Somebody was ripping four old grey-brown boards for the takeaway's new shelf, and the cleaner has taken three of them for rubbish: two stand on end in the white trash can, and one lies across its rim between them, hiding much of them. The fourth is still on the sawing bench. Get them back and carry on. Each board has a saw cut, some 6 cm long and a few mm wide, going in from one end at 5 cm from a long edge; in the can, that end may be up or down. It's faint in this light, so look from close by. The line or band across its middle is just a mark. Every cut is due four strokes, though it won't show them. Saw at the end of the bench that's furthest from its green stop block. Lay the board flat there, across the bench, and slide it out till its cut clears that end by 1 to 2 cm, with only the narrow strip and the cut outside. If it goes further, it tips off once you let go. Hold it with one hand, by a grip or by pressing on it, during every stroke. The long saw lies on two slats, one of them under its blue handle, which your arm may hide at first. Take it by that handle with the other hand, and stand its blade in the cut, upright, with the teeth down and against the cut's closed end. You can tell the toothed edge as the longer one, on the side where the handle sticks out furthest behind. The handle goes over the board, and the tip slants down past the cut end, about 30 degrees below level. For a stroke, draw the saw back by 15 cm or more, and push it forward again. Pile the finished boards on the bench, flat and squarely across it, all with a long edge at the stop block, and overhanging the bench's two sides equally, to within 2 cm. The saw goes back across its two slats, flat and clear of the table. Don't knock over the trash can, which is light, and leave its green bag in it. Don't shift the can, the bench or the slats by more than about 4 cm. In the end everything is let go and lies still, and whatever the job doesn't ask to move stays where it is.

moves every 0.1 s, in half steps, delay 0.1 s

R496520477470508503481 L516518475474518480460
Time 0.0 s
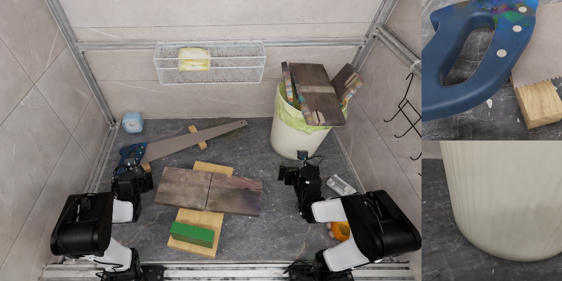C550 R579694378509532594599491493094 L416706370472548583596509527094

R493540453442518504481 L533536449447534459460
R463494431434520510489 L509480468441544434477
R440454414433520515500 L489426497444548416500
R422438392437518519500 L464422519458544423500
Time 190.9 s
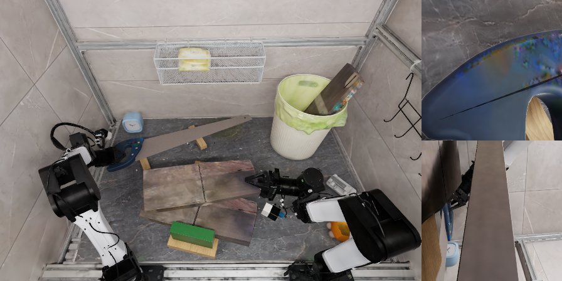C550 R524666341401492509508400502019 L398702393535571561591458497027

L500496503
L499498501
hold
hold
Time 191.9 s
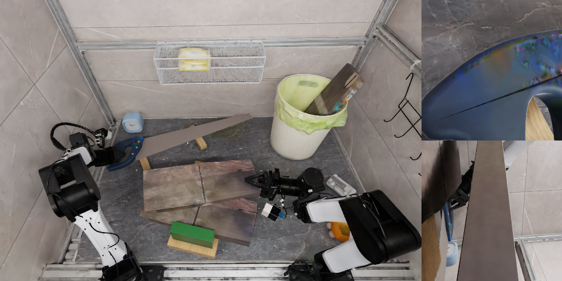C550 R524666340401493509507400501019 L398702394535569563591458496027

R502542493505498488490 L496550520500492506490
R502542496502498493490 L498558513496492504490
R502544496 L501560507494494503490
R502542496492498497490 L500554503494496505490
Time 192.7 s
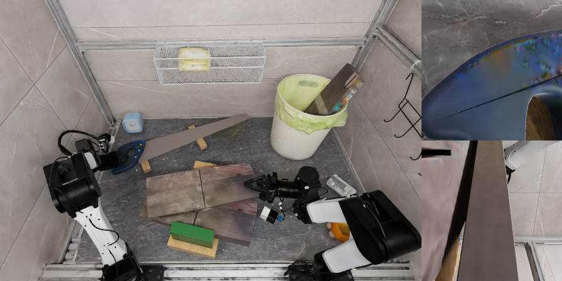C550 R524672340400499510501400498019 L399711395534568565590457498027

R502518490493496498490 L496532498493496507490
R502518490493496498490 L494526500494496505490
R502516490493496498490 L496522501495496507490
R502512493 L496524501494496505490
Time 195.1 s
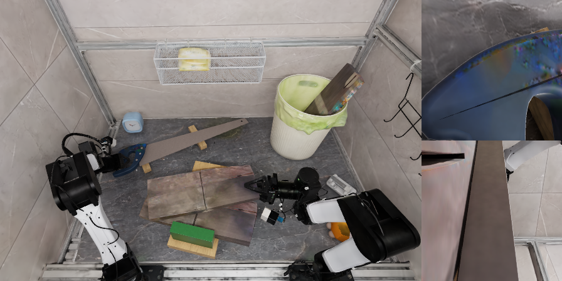C550 R524674340400500509500400500019 L398716395532571563591459501027

R500504497500500500537 L501498501500500500519
R501504499500500500537 L501498501500500500518
R501506501500502500528 L500498500500500500516
R499510511500506500500 L492508497495496507500
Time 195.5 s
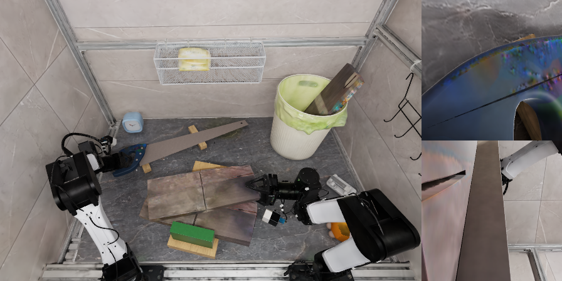C550 R524673338400499505501400499054 L400714396535568565590456498043

R504512510499508499500 L489512494492496509500
R509512508499508499500 L491512492491496508500
R541508504496512498500 L489506485491498508500
R571504501494518500500 L491500478491500505500
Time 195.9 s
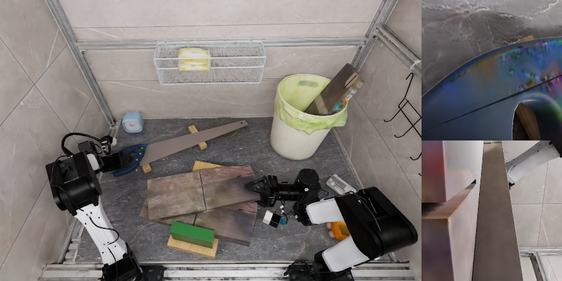C550 R525675337400500504500400501054 L399714396534568564590456499043

R587502511482526500531 L488484465493500504500
R587502516467528500530 L483470454494502503500
R570494539432534505516 L480462445494502503500
R558488558400540509500 L481462437493502498500
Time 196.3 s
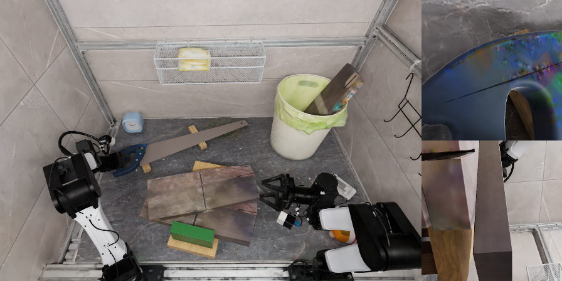C550 R539674338401500516501400509084 L398710393533570563591458499043

R543480575376546514500 L488452436492502497500
R537474590365552516500 L491442436492502494500
R526482589359556516500 L493444450495502494500
R518494586358558515500 L489448467500502497500
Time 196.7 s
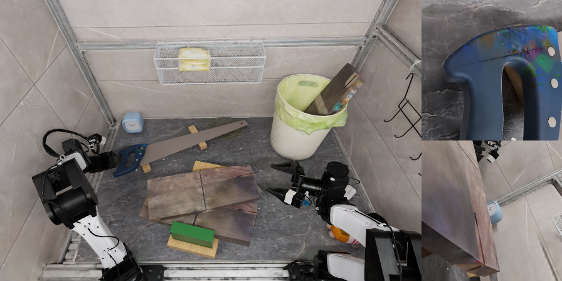C550 R545666347405505530512416553084 L394700386531571563591459501043

R504506574356560510500 L495472483
R494510565360558505500 L499492487
R481516554360560499500 L502502490
R476524548361562495500 L502504493
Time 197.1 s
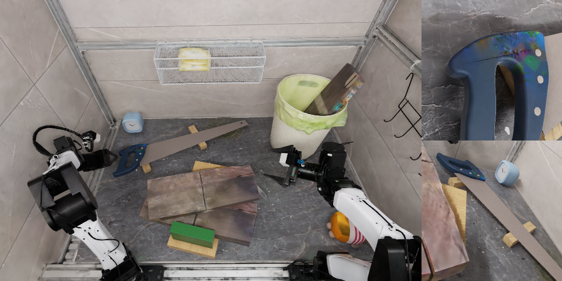C550 R543661358412522541532464588084 L393694384531571564591460501043

R468532536360564488500 L500504494
R463534528364566482500 L500504494
R455532519367570477500 L500504494
R450532510371572473500 L499504496
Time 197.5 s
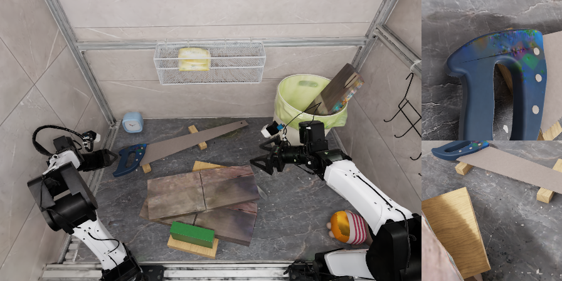C550 R533659364421549536551521584084 L393694383531571563591459501043

R441530500376576469500 L499506496
R435526496380578468500 L500506497
R430524490384580469500 L501508499
R427522490388580471500 L500508500
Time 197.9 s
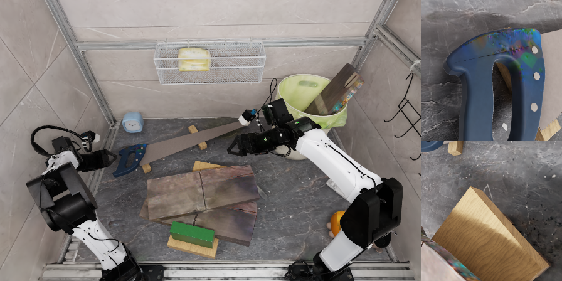C550 R516659367433572519572556542084 L393694383532570563591458500043

R437524492401576476500 L500508500
R444522494412570479500 L500508500
R467520500440550484500 L500508500
R480512507467532490500 L500506500
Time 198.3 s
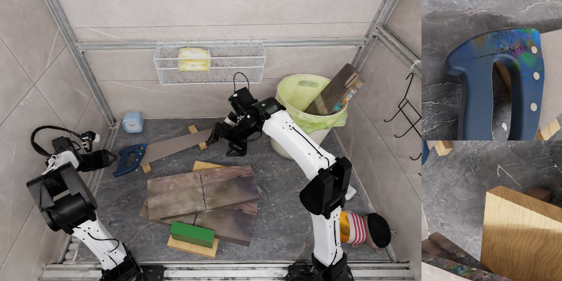C550 R500660369440580502580559489084 L393694383532570563591458500043

R500508500484516491500 L500504500
R506504497492508491500
R507504496498502491500
R509508498500500492500
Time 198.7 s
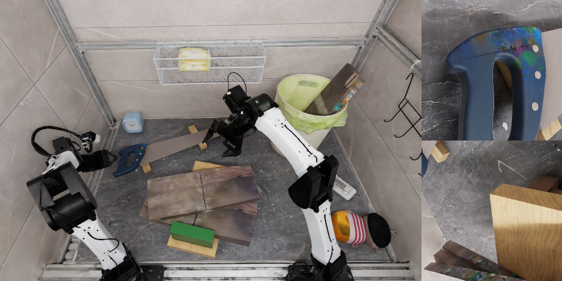C550 R498660370441581499578557474084 L393695383533570563591458500043

R509510498502498490500
R507510499503498492500
R507510502503498492500
R505508503505498493500
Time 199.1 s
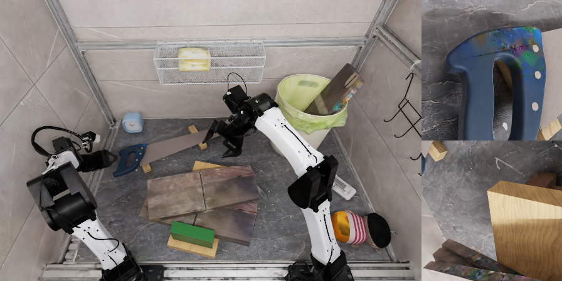C550 R498661369442581498578556472084 L393695383533570563591458500043

R505506503506498495500
R504502502
hold
hold
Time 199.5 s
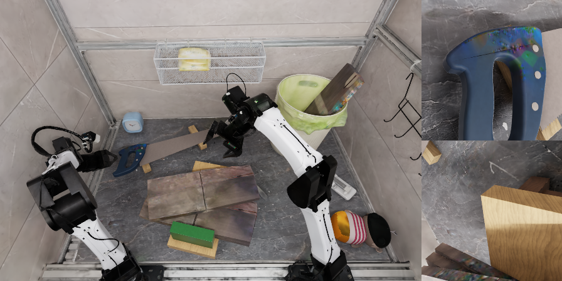C550 R499662370444583499580554474084 L393695383533570563591458500043

hold
hold
R499494499
R499492501
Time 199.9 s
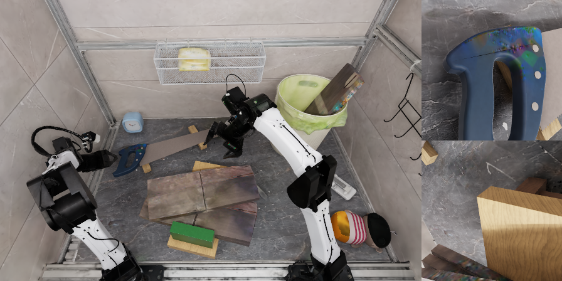C550 R499663370445583498581553474084 L393695383533570563591458500043

R499490501
R499490499
R499492499
R500514497497502494500
R504536496494502484500
R502558493491500478500
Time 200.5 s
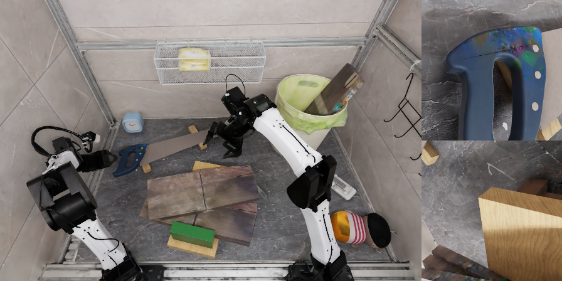C550 R499663370445584499581553475084 L393695383533570563591458500043

R499576493487500474500
R499572499487502479500
R501560501488502484500
R506536495491506484500
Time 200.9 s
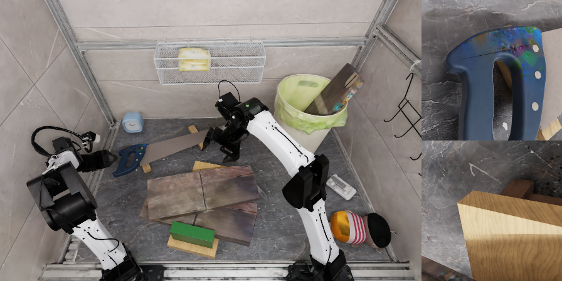C550 R497670368452588496585545475084 L393695383533570563591458500043

R505528485491508484500
R501526462490508477500
R498520443490508471500
R507516430488508468500
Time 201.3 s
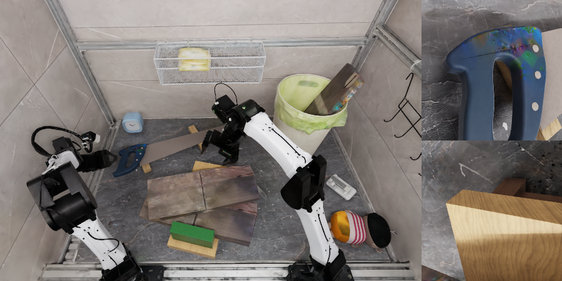C550 R497671365457590496588540473084 L393695383533570563591458500043

R520510426486506469500
R529506415483506472500
R532506401480506472500
R531512400476504473500
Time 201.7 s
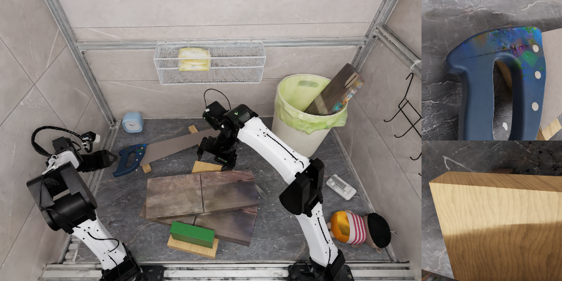C550 R496671359466594499591532474084 L393695383533570563591458500043

R528516408476504476500
R526518421477506480500
R526520421475506484500
R524522419473506484500
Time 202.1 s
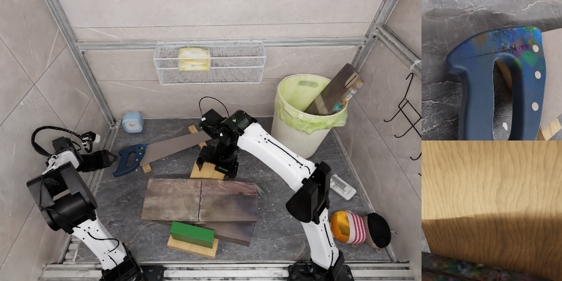C550 R497671349472596496593526473084 L393695383533570563591458500043

R523522418473506484500
R516522419471506486500
R513524413468506485500
R510526406464506484500
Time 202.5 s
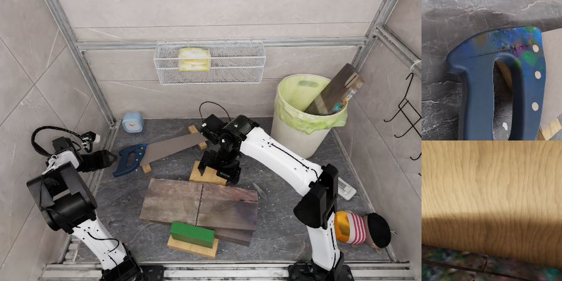C550 R499671345473596497592525471084 L393695383533570563591458500043

R507530397461504484500
R510530392458504484500
R515530388456504483500
R515530388453502483500
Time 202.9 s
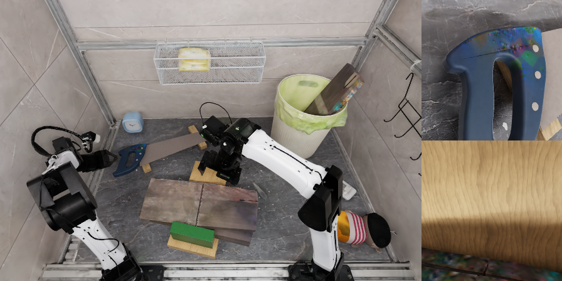C550 R499671345473596502592526470084 L393695383533570563591458500043

R513532392453502483500
R511532404454502485500
R509532408455502486500
R509532408455500486500
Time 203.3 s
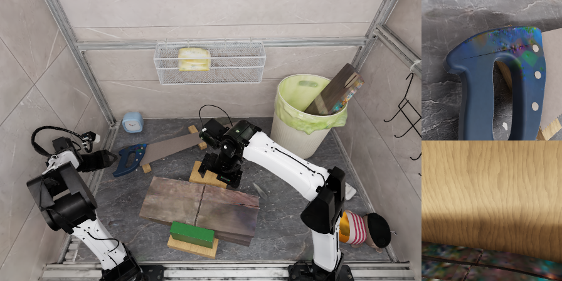C550 R500671343474597501592525469084 L393695383533570563591458500043

R509532408455500486500
R509532408455500486500
R509532408455500486500
R509530433461494489500
R510528457466490492500
R508524482470488497500
R508522509476490500500
R510504518481492506500
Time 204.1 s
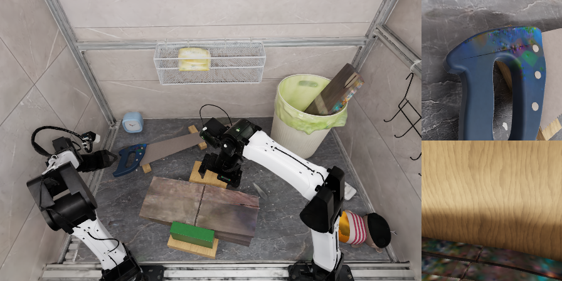C550 R499671342473596497593525472084 L393695383533570563591458500043

R510484523488494511500
R517444531499496520500
R521414535507496529500
R557420549524498518496
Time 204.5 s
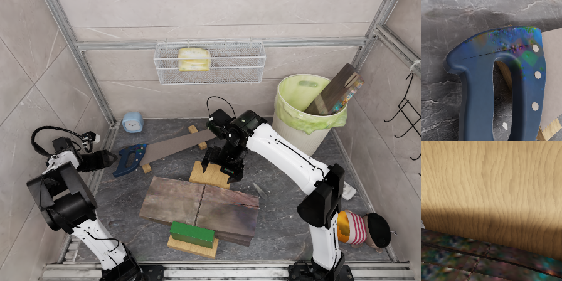C550 R501666347466594494591532473084 L393695383533570563591458500043

R589428560541500509500
R622436568552504502500
R637450579560508495500
R645462585561512491500
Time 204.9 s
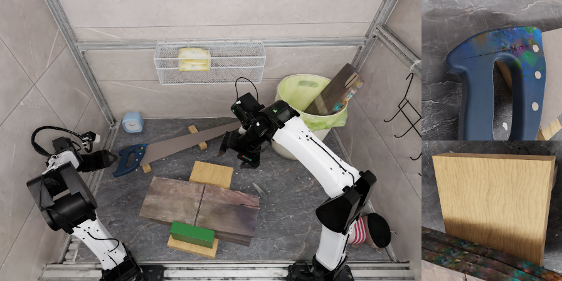C550 R515654355459590511588543479081 L393695383533570563591458500043

R644466589563514489500
R644466589563514489500
R644462589566516490500
R647458589569518487500
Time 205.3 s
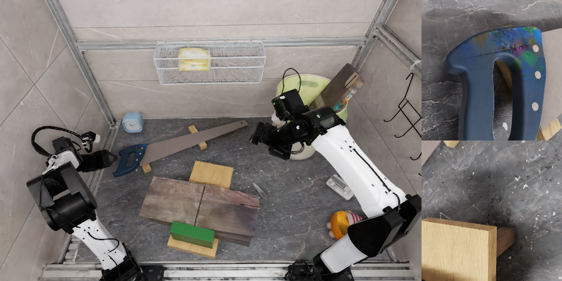C550 R539650365464584540587545483081 L393695383533570563591458500043

R645452587570518486500
R647444589572520481500
R647438589573520480500
R645432587572520479500
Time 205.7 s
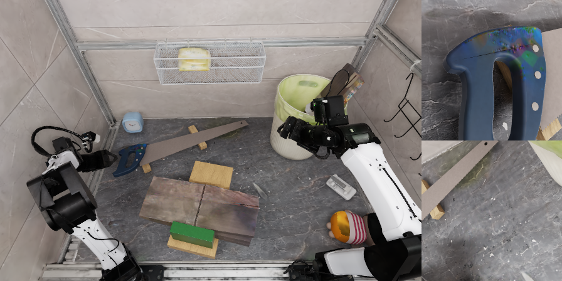C550 R567645376478567571589544486081 L393695383533570563591458500043

R644426586574520477500
R640414587574518477500
R637408584575514476500
R631402584574510474500
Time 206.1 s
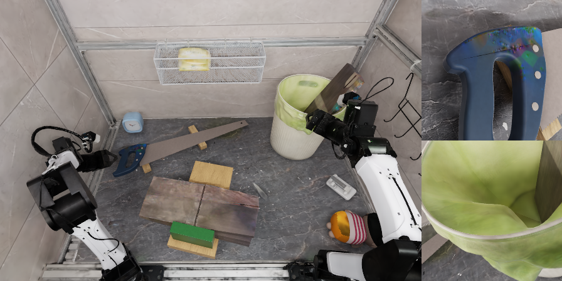C550 R589639385494547588591539485081 L393695383533570563591458500043

R628408587571508474500
R617432589561504478500
R610452587555502480500
R585478569538500488500
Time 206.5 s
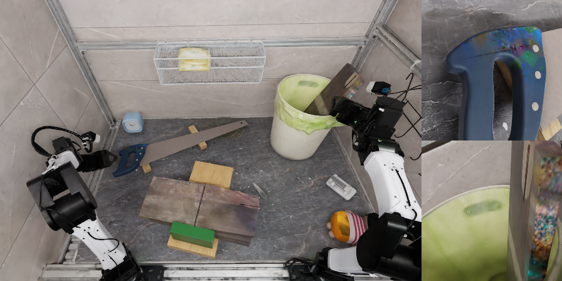C550 R611630397505519598594533488081 L393695383533570563591458500043

R564498553523500493500
R532492530514498495500
R516484518513498496500
R511478509510498496500
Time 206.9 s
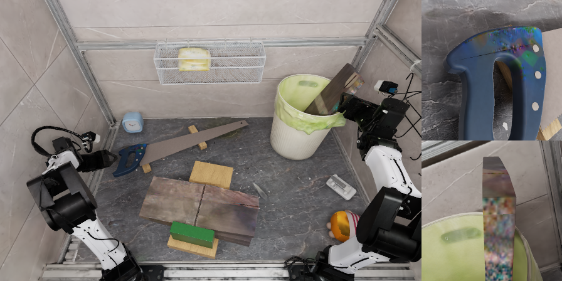C550 R620632404507511599594532490081 L393695383533571563591458500043

R511482509509500498500
R512488508507500499500
R512488508507500499500
R512490508
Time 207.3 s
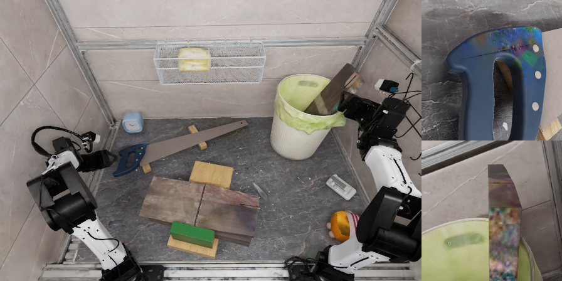C550 R620631405506508599595531491081 L393695383533571563591458500043

R508494506
R503494503
R500496500
hold
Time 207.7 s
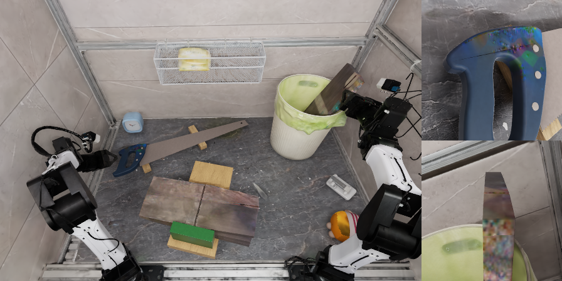C550 R621630405506507600595531492081 L393695383533571563591458500043

hold
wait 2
R507500520
R515500538504500502500
R514504557
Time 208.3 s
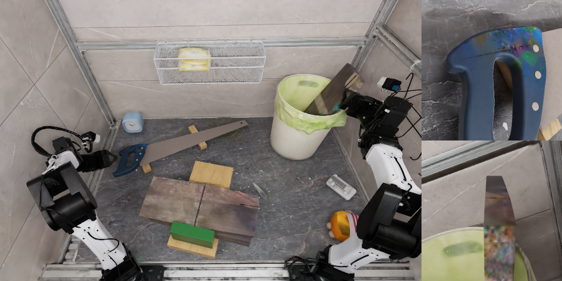C550 R622629407506505600595531493081 L393695383533571563591458500043

R508512566
R502508562
R496500555
R490498533
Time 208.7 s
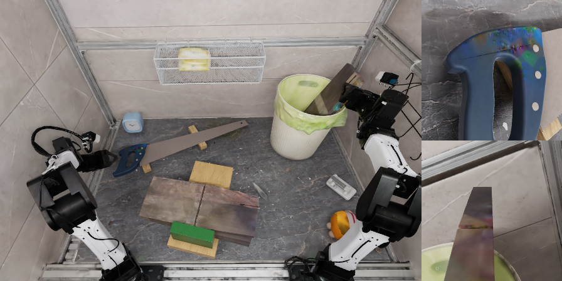C550 R625630417506505600594532493081 L393695383533571563591458500043

R491500516
R494504505
R496504504
R496504504
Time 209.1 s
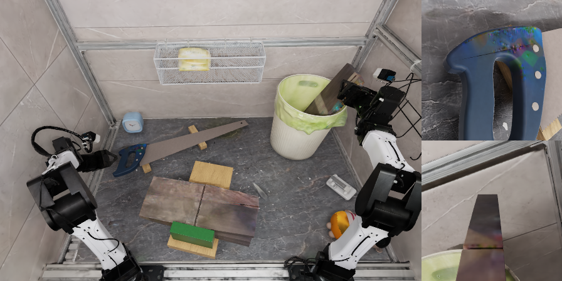C550 R624630420505504600595532494081 L393695383533571563591458500043

R496504504
R497504503
R499504501
R501504501
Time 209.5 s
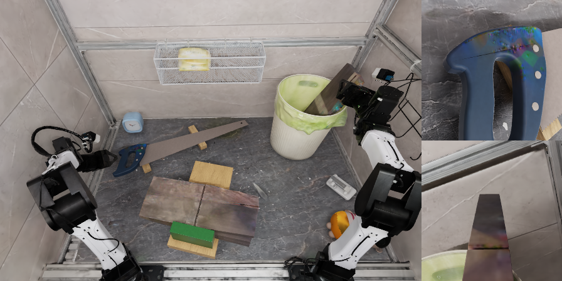C550 R624630420506504600595532493081 L393695383533571563591458500043

R500504500
hold
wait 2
R500502500500498500460
R500502500500498500460
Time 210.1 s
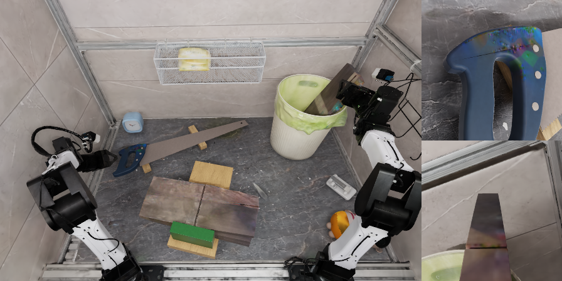C550 R624630420506504600594532493062 L393695383533571563591458500043

R500502500500498500460
R500502500500498500460
R500502500500500500467
R500502500500500500481
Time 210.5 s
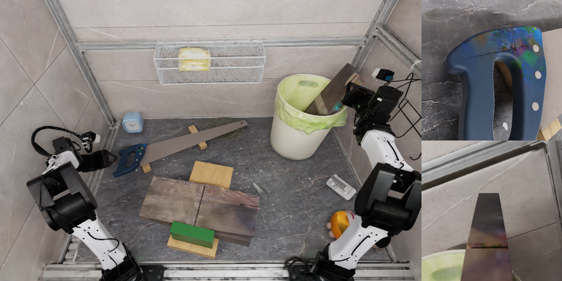C550 R624630420506504600595532493019 L393695383533571563591458500043

R501502499500500500481
R500502500500500500481
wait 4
R493486495503502495490
R484470491506504489490
R470450487508504485490
R459432481512504481490
R450416475514504477490
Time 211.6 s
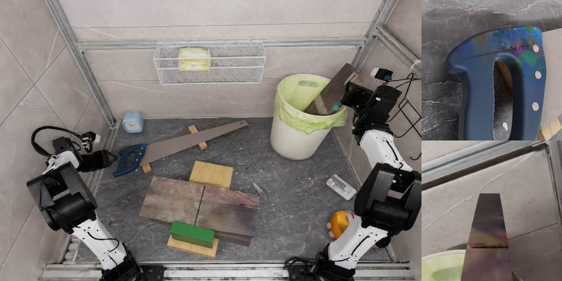C550 R622630420507504600595530492019 L393695383533571563591458500043

R448400469518502476490
R450386462521502476490
R454370455527502476490
R454346445531504475490
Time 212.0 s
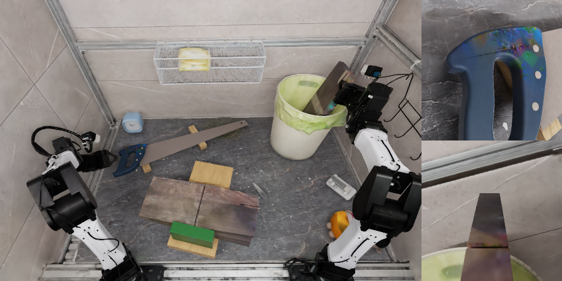C550 R615628420507505600597522492019 L393695383533571563591458500043

R455322438537504475490
R457294428544504474490
R459268421551504473490
R460242413561506472490
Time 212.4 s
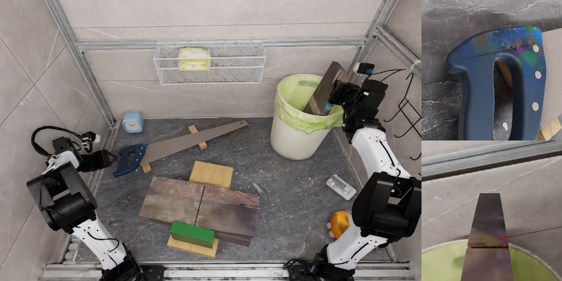C550 R609625418506509599599515492019 L393695383533571563591458500043

R457226401567506473490
R455224387572506476490
R455232374574504477490
R455242369573504480490
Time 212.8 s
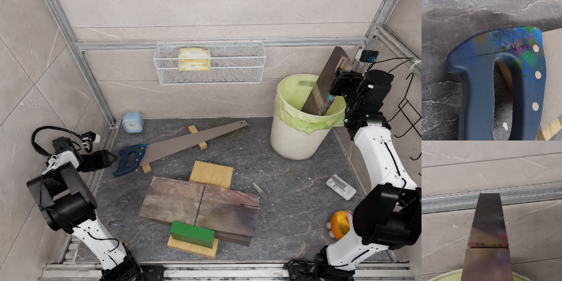C550 R603606412507497600600506494019 L393695383533571563591458500043

R457250364573504480490
R460250359575504482490
R462246352577504485490
R468238341580504487490
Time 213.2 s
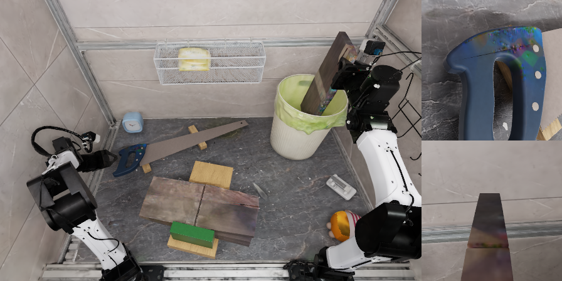C550 R597593404505486599600502495019 L393695383533571563591458500043

R473234331580506490490
R477234325581506492490
R479240320581506492490
R484270332574504493490
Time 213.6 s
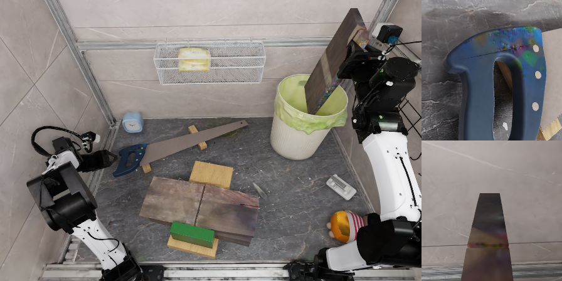C550 R594576396505472596600500495019 L393695383533571563591458500043

R485300345567504494490
R489336368557504495490
R491360382553504496490
R493372391548504497490
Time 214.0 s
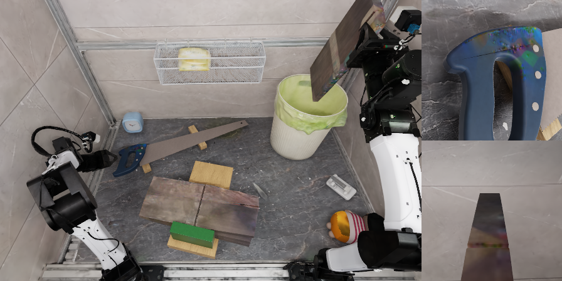C550 R593563389504461592600500495019 L393695383533571563591458500043

R493374391547504496490
R493374391547504496490
R493374391547504496490
R495380395547502496490
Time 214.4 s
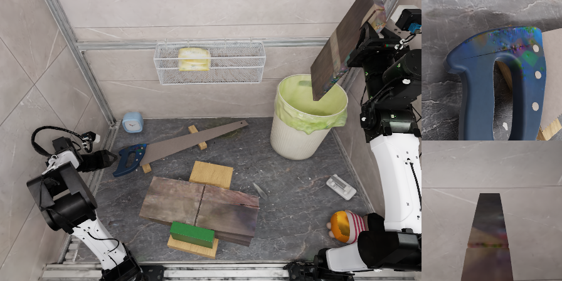C550 R593561387505460591600500494019 L393695383533571563591458500043

R495396408543502497490
R497422436536502498490
R499456472523500498490
R501490504510500499490
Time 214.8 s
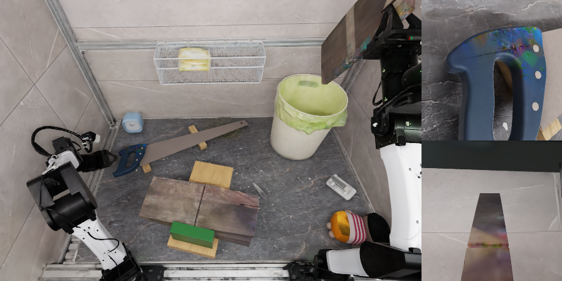C550 R592547374505444583600499493019 L393695383533571563591458500043

R501514526
R501524531493500501490
R501526531492500500490
R502522523492500500490
